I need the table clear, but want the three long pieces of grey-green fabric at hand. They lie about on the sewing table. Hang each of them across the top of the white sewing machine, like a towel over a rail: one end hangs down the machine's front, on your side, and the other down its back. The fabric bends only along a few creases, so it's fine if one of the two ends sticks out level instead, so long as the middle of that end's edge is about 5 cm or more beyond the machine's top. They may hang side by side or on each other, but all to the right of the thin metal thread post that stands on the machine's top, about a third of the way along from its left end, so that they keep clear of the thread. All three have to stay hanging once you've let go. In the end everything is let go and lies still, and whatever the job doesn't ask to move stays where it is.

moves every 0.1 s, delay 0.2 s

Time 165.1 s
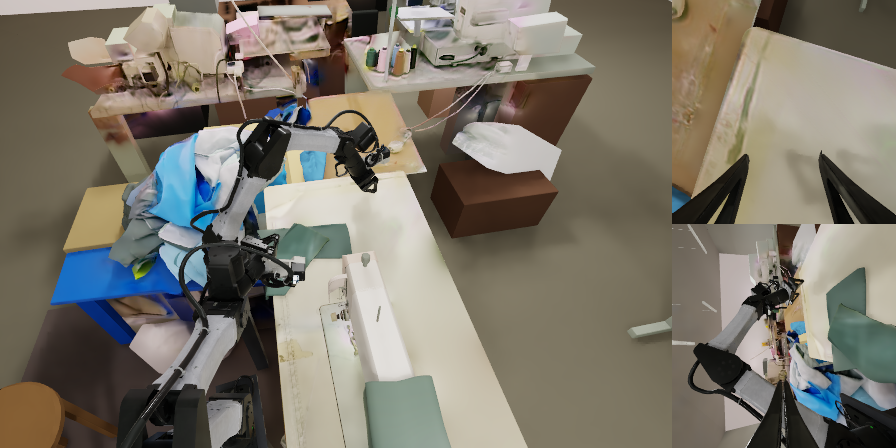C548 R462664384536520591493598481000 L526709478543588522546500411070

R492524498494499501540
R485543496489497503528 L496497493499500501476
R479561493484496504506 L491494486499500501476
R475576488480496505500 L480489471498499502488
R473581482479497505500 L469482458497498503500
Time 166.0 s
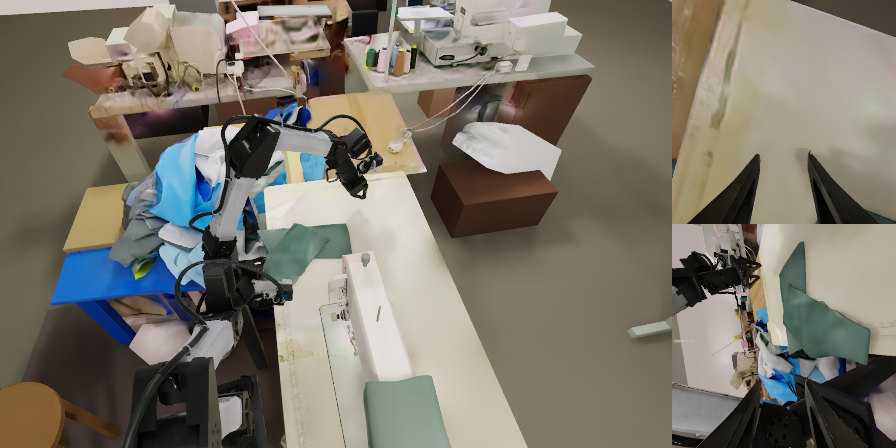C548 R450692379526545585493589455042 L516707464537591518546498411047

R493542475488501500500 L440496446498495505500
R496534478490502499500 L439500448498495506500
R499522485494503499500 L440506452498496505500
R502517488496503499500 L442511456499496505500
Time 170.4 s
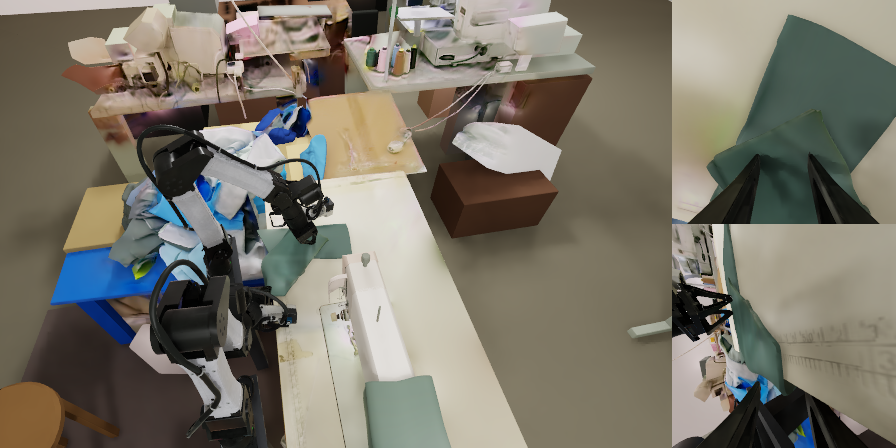C548 R451721378525555580494583445042 L476718427527595516552499414047

R499503506502496498500 L499506499
R498503508502496498500 L499506499
R497502510502496498500 L499506499
R496500514501497498500 L499506499
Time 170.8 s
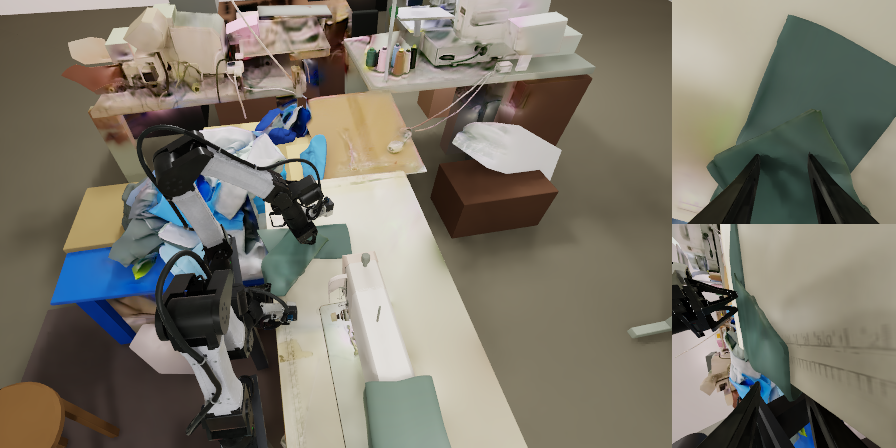C548 R450720380523551583496585448042 L476718427527595516552499414046

R495497519502498498500 L499506499
R495488519504499499500 L499506499
R497483515505499499500 L499506499
R498477512506500499500 L499506499
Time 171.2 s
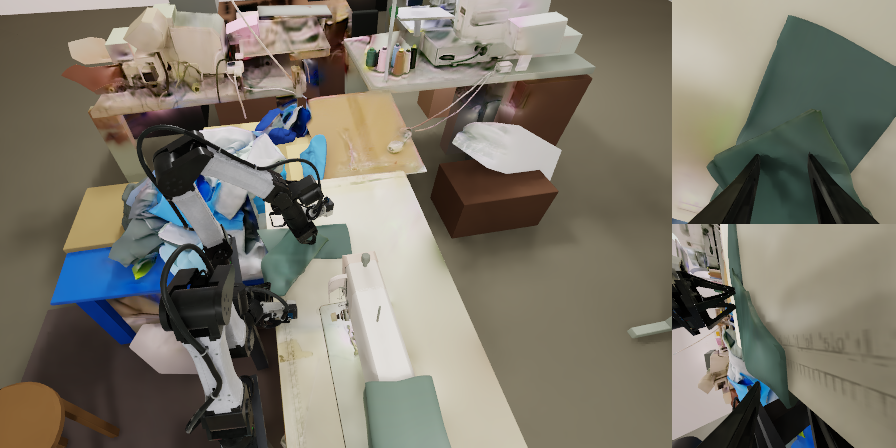C548 R450722383523551583498585448042 L477718427527595516552499414046

R498469513509500499500 L499506499
R499466514510500499500 L499506499
R499468513509500499500 L499506499
R502476514508501499500 L499506499
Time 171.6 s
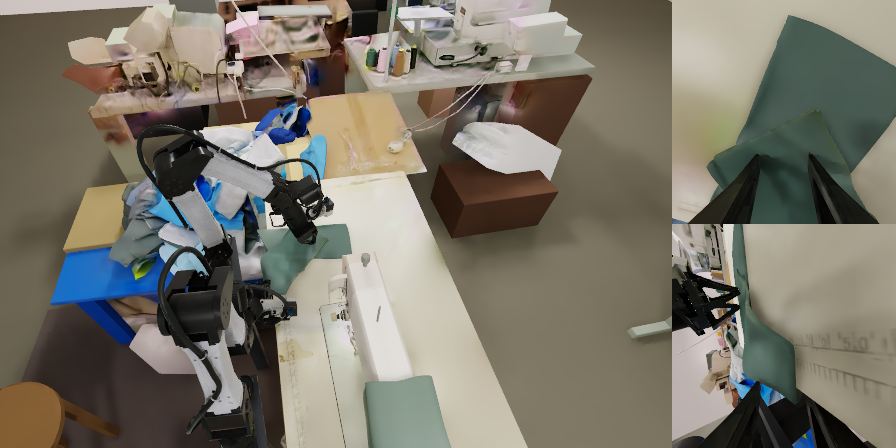C548 R450719383523550584498586449042 L477718427527595516552499414046

R506479517508501499500 L499506499
R509482519507502499500 L499506499
R510485521507502499500 L499506499
R511488520506502499500 L499506499
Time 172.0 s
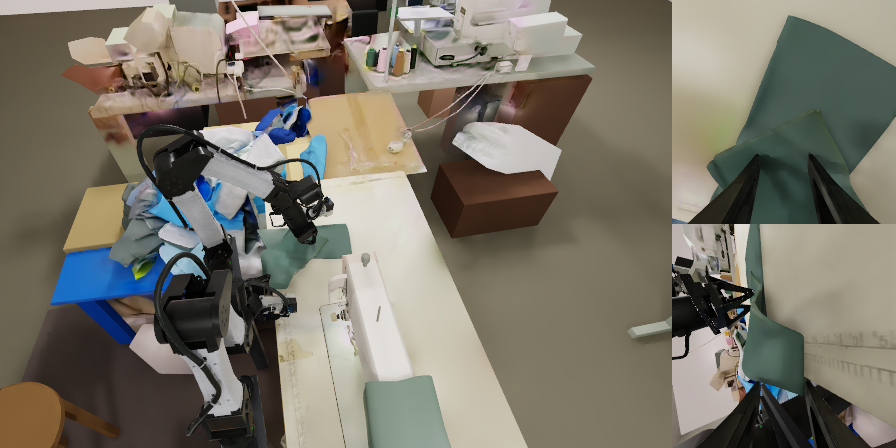C548 R451715385524545586497589454042 L477718427527595516552499414046

R511491519505502499500 L499506499
R510491519505501499500 L499506499
R509491519505501499500 L499506499
R506492516504500499500 L499506499
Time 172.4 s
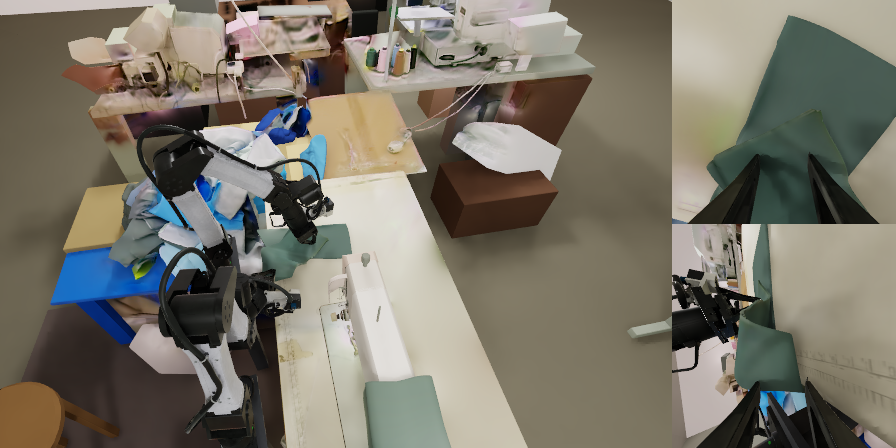C548 R454714389527542587496590457042 L477718427527595516552499414046

R503492512503499499500 L499506499
R501491511503499499500 L499506499
R501491510503499499500 L499506499
R501491510503499499500 L499506499
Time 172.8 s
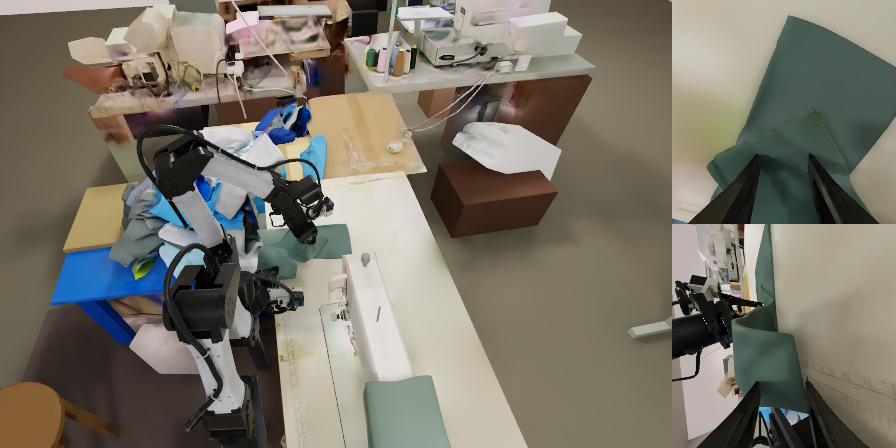C548 R456714390528541587496591458042 L477718427527595516552499414046

R501491510503499499500 L499506499
R500493508 L499506499
R500496505 L499506499
R499498502 L499506499
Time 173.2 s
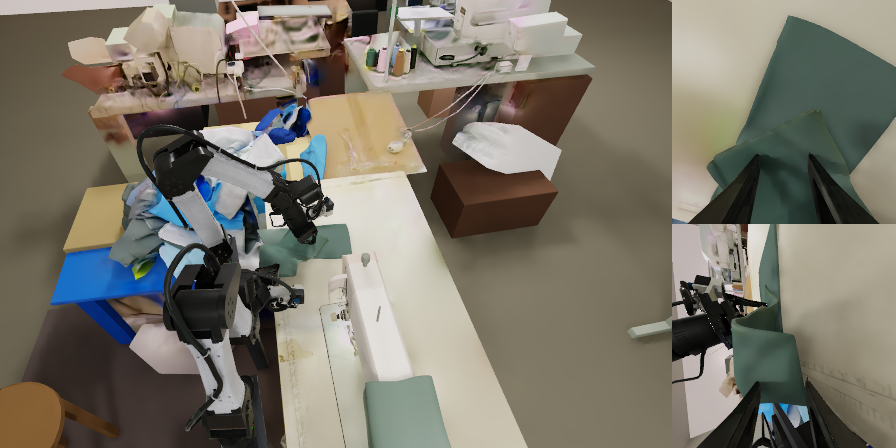C548 R456712392528539587497592460042 L477718427527595516552499414046

L499506499
L499506499
L499506499
L499506499
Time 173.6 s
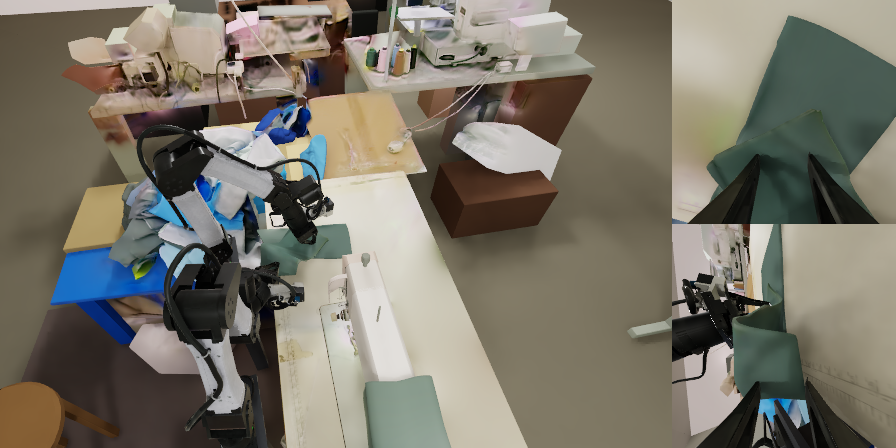C548 R456711393528539588497592461042 L477718427527595516552499414046

L499506499
R498499497 L499506499
R497499493 L499506499
R495499488499500501500 L499506499
R494498484 L499506499
R493497481 L499506499
R493496480499501501500 L499506499
R494498479498502501500 L499506499
R495498479498502501500 L499506499
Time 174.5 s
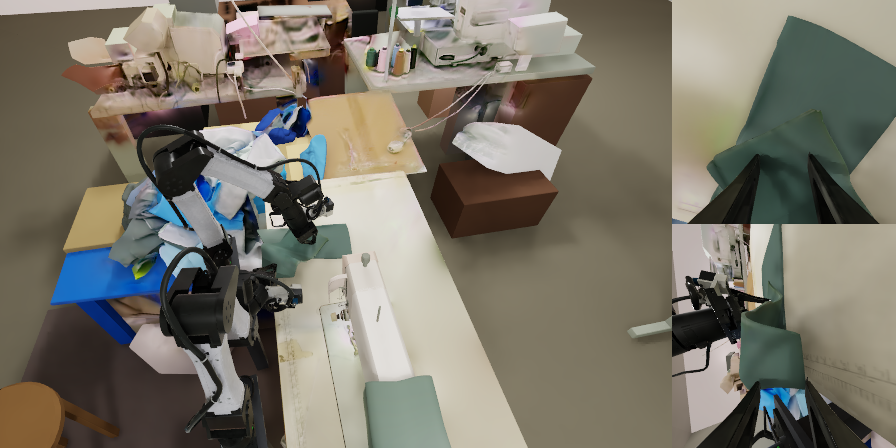C548 R454711390527540588498591460042 L477718427527595516552499414046

R495497480499503501500 L499506499
R496498481499503501500 L499506499
R498499485499503501500 L499506499
R501500488 L499506499
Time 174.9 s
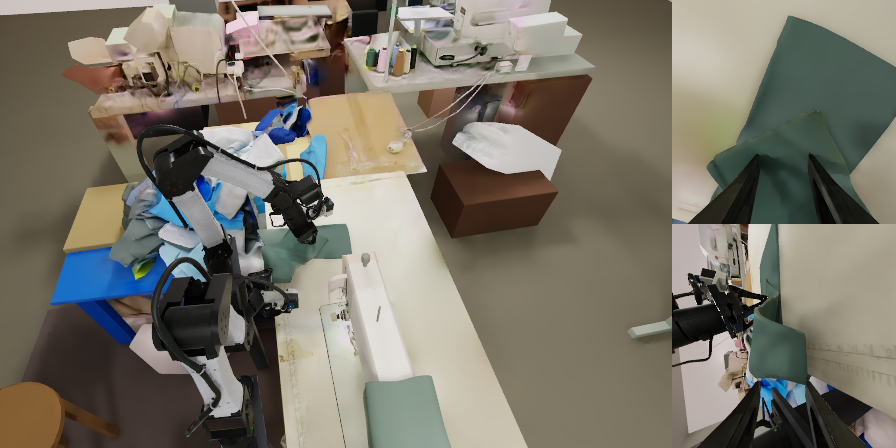C548 R451710385526541587498591458042 L477718427527595516552499414046

R501501490 L498506499
R501501491 L499506499
R501501491 L499506499
R501501491 L499506499
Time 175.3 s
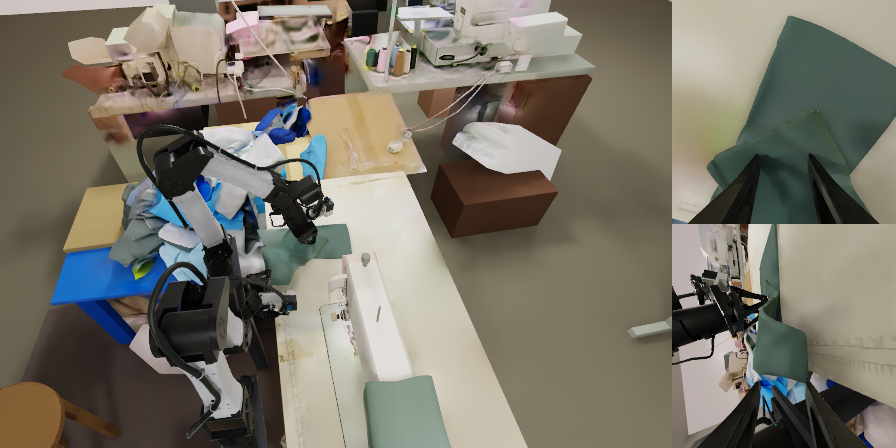C548 R451710385527541587497591458042 L477718427527595516552499414046

R501500493 L498506499
R501501496 L499506499
R500501498 L499506499
L499506499
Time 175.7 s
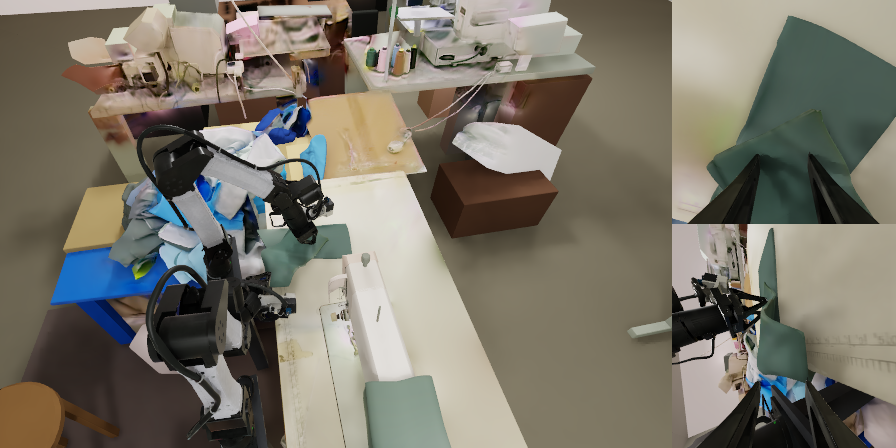C548 R452710383528542586496591458042 L477718427527595516552499414046

L499506499
L498506499
L499506499
L499506499
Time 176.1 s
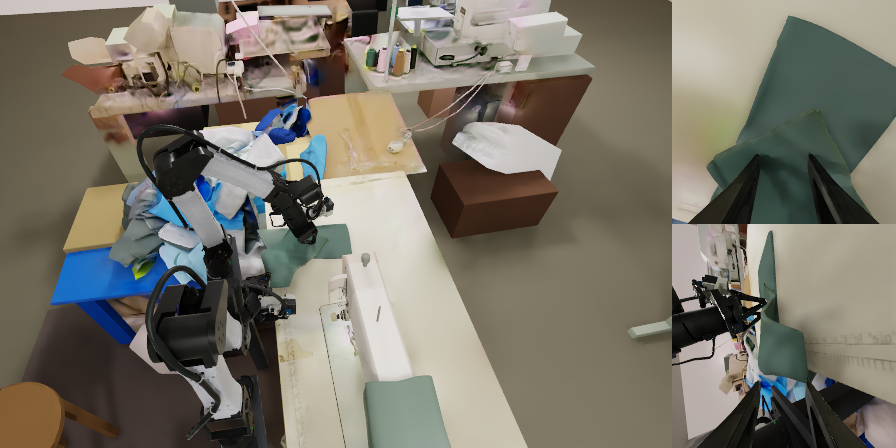C548 R452710382529542586496591458042 L477718427527595516552499414046

R501502494 L499506499
R502504489 L498506499
R504506490500498500500 L499506499
R506506496501496500500 L498506499
R506509501500494500500 L498506499
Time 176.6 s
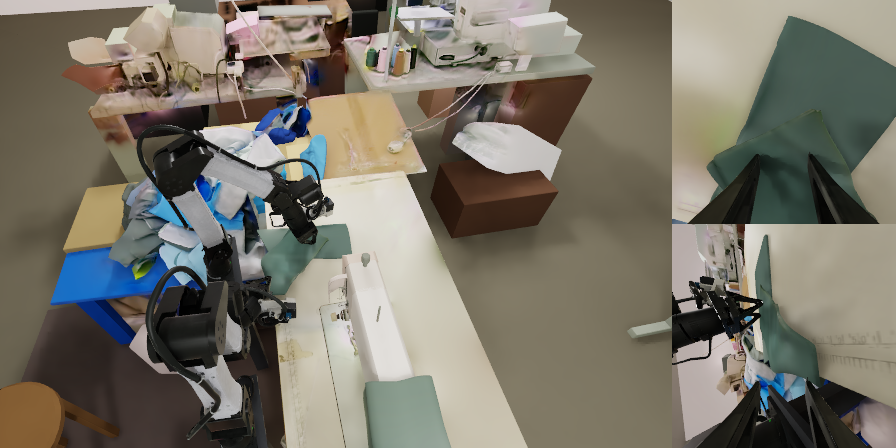C548 R452711380528542586496590458042 L477718427527595516552499414046

R506517503498493499500 L498506499
R504516508498493499500 L499506499
R502513512498494498500 L498506499
R502508516500495498500 L498506499
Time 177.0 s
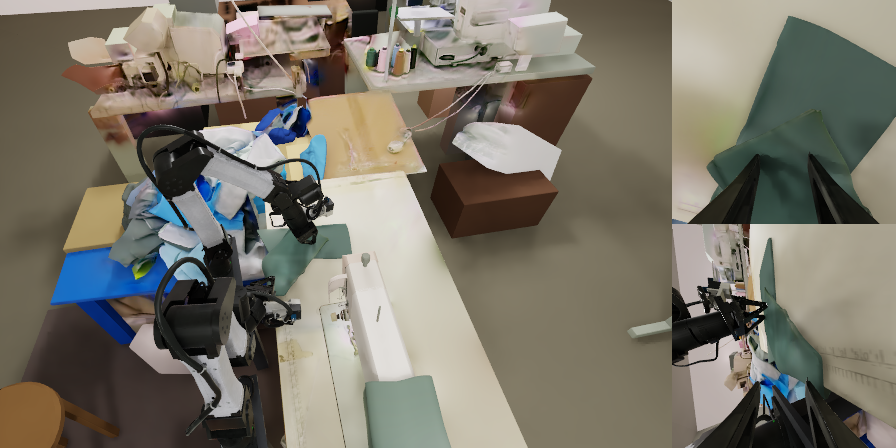C548 R455712381526539588496592461042 L477718427527595516552499414046

R502503522503496498500 L498506499
R503503522503496498500 L498506499
R504503520502496498500 L498506499
R503504514501497498500 L498506499
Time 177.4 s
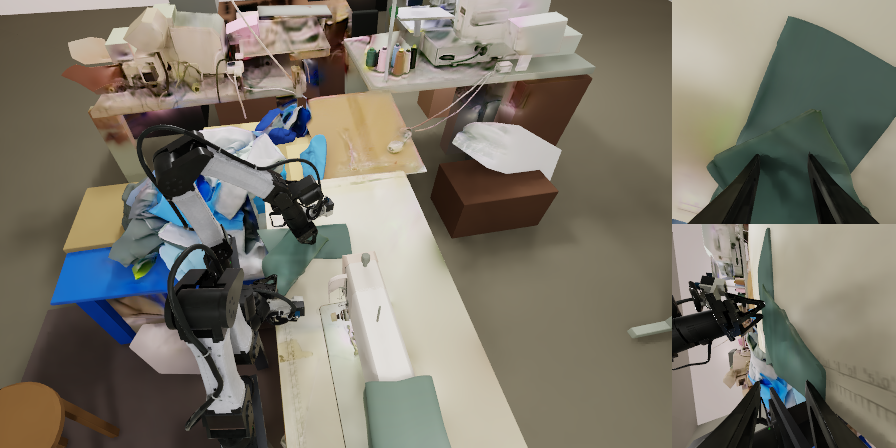C548 R455713385524536590498593463042 L477718427527595516552499414046

R501504510500497498500 L498506499
R501504507 L498506499
R501503506 L498506499
R501504506 L498506499
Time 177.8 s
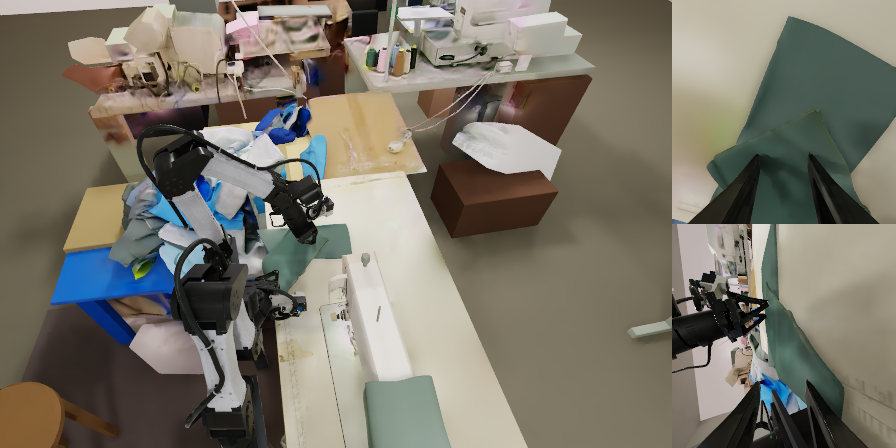C548 R456713387523535591499593464042 L477718427527595516552499414046

R501503506 L498506499
R501503504 L498506499
R500503502 L498506499
R500503501 L498506499
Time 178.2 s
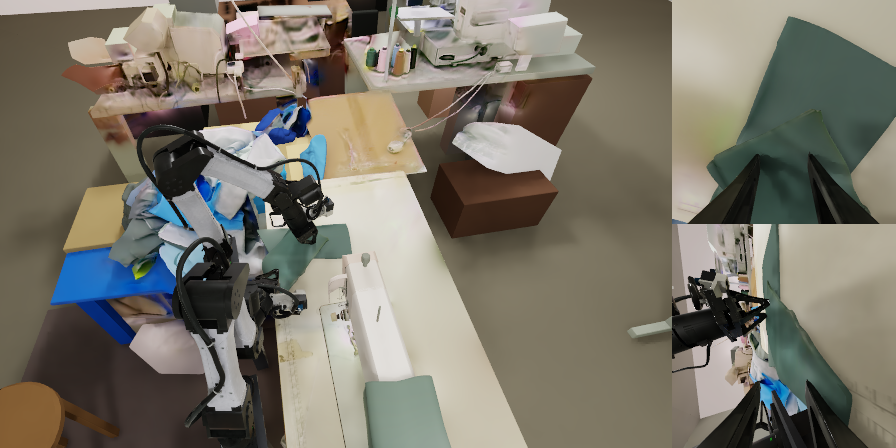C548 R456713388522535591500594465042 L477718427527595516552499414046

R500503500 L498506499
R500503499 L498506499
R501502499 L498506499
R500502499 L498506499
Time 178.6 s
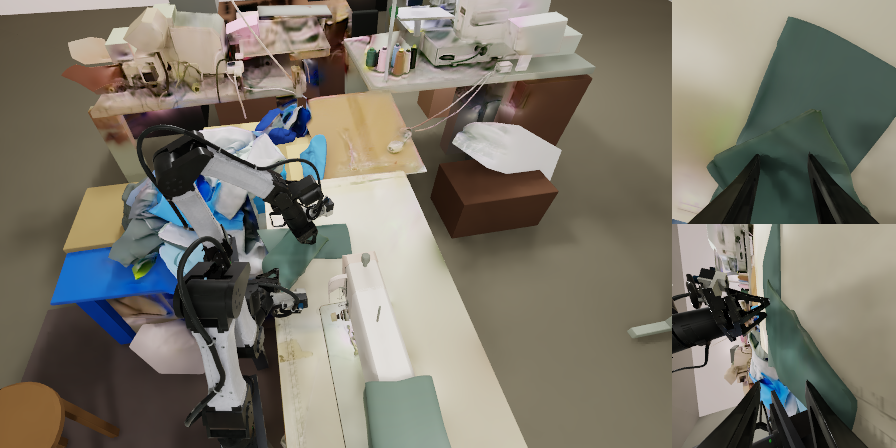C548 R456713389522534591501593465042 L477718427527595516552499414046

R500502499 L498506499
R500502499 L498506499
R500502499 L498506499
L498506499
L498506499
L498506499
R499496497 L498506499
R498491494 L498506499
R495488487499502501500 L498498499
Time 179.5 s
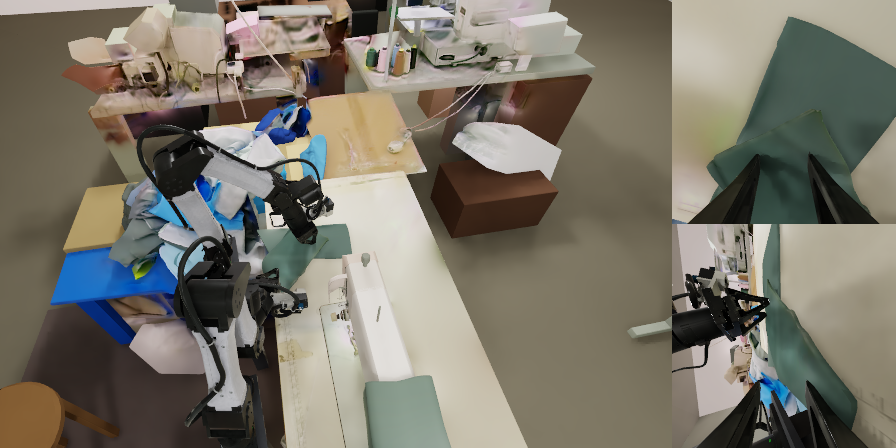C548 R456714389522535591501593464042 L477718427527595516552499414046

R492488479499503501500 L498489499
R490490472499505502500 L494484491498496503500
R489491470499506502500 L492481483497492504500
R491492472499507502500 L493481476496485503500
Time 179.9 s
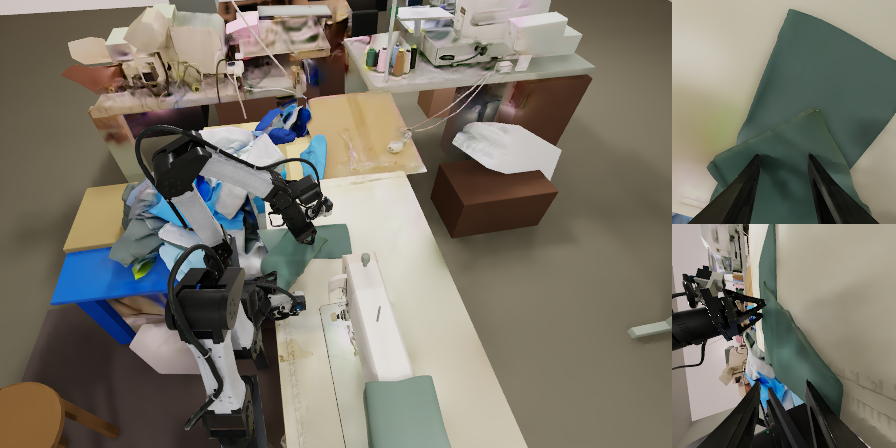C548 R454713384522540589501591459042 L473718425522597514552500415046

R493493475499507503500 L494481473496480501500
R498496484498507503500 L496483473496478500500
R500495492499506503500 L496485473497477500500
R500496498498504503500 L499491480498480499500
